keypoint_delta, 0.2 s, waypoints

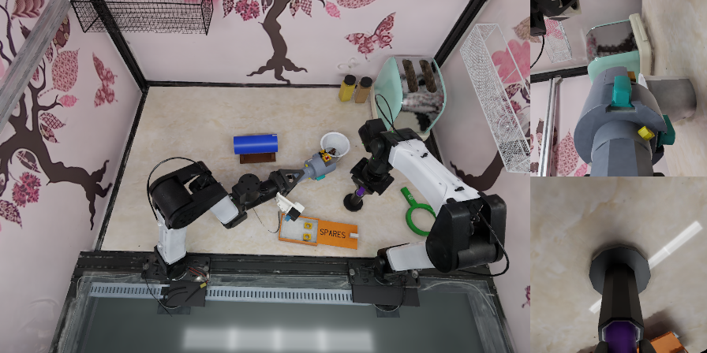R 280 764 352, -1 100 -1, 71 0 -71, 18. L 88 756 392, 88 7 47, -13 99 10, 34. Camera 875, -2 89 46, 100 2 0

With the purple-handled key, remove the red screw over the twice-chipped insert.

R500503499513500487488500512 L500500500505466497496533503
